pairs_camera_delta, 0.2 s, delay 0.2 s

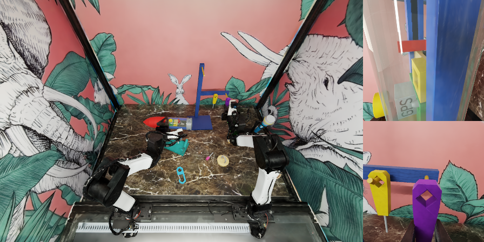R 291 -97 939, -8 -83 56, 100 -9 0, 22. L -83 15 858, 21 -71 68, 9 70 71, 71. Camera 886, 0 -62 -78

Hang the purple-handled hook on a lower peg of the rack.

R: position x=+1 y=-6 z=+5 rotation rx=+0.0 ry=+0.1 rz=+1.1 grip=-22 | L: position x=+0 y=+0 z=+0 grip=-41
